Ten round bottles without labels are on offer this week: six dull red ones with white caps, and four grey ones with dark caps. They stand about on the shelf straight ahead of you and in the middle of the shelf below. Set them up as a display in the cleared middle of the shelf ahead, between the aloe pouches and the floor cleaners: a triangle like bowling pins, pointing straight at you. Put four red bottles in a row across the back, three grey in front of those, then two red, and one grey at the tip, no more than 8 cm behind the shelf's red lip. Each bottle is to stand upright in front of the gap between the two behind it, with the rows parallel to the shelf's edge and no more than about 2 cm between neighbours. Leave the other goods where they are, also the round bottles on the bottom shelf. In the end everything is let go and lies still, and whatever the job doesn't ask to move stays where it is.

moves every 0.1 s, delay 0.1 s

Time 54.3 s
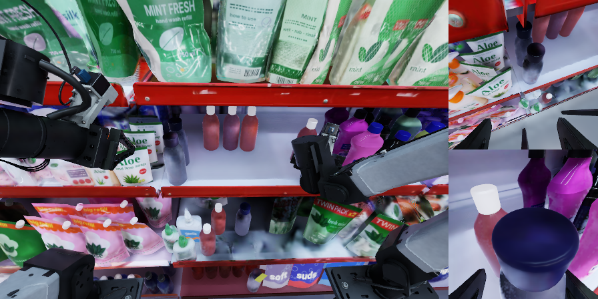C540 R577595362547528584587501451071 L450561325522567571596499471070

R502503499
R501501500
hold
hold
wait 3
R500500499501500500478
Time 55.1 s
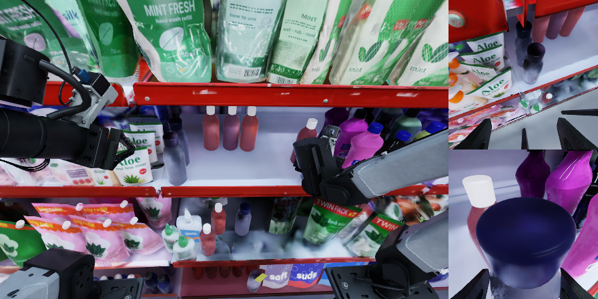C540 R578596362547529583587500451071 L450561325522567571596499471070

R500500500501500500478
R500500500500500500488
R500500500500500500489
R499500500500500500489
R500486500
R500473500
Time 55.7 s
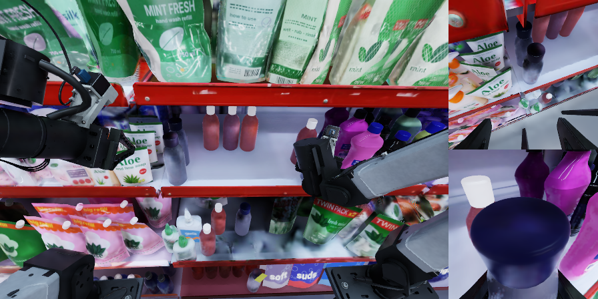C540 R578596361547529583587500451060 L450561325522567571596499471070

R487464499504498501490
R472458501511497503490
R450464507513493503490
R436471513514490504490
R427476515511486504490
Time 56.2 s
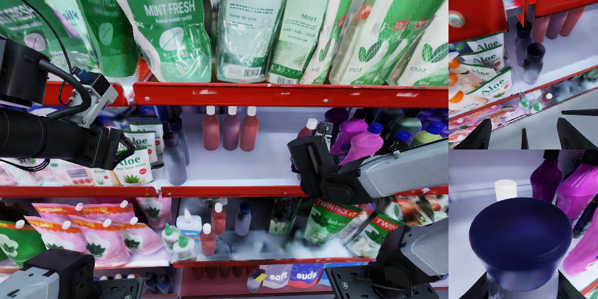C540 R569592360539530587592496460060 L450561325522567571596499471070

R423480512507483502490
R420479510504481502490
R415479511503479503490
R413479512503478504490
R411479512502477504490
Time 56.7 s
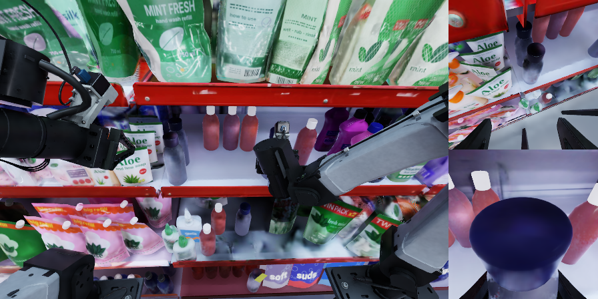C540 R537593363512529595599497489060 L450561325522567571596499471070

R410481517502476503490
R408480521502475504490
R426482538503481504490
R443483551503486505490
R463482553504492505490
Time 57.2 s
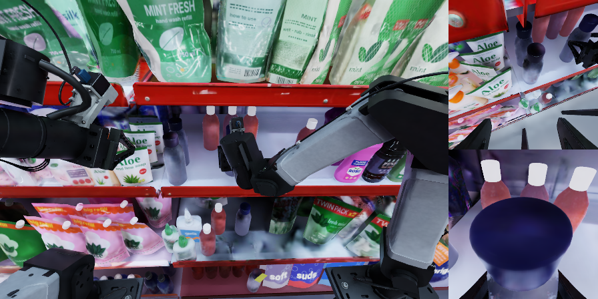C540 R510595370488533594599496514060 L450561325522567571596499471070

R480484551504497504490
R486487537504498503490
R486489528504498503490
R487495516503497503490
R488502509503497503490
